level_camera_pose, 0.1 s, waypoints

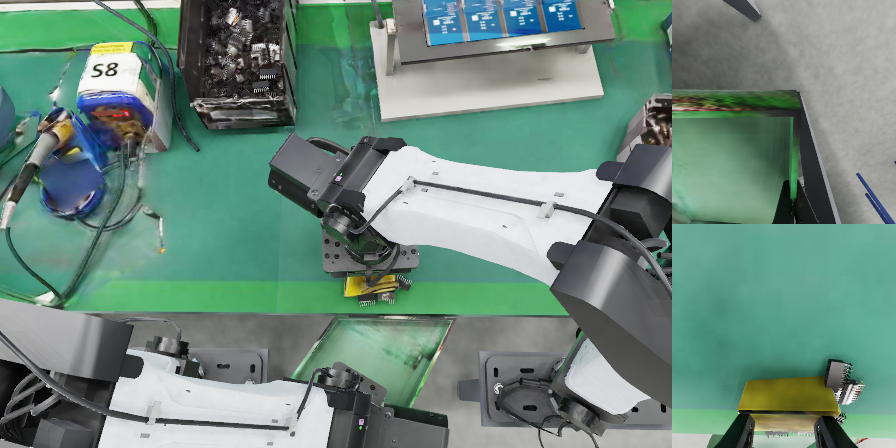R 1 691 152, 0 100 -4, 100 0 4, 42. L -34 728 -27, 0 100 3, -49 2 -87, 3. Camera 712, -6 96 28, 100 6 0
R500673288500600496600500504042 L492682243500600503451502413003

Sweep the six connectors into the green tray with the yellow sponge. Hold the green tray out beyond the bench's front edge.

R503671279500600496600500494037 L492682243499600503451502413000
